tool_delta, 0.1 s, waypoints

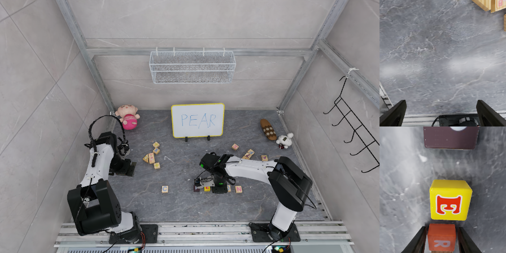R 143 871 316, 1 100 -2, -2 2 100, 40. L -306 778 348, 0 100 -1, 100 0 -8, 93. Camera 884, 1 77 63, 100 -1 0

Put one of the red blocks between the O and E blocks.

R501502495499500501502 L500501500500500499501
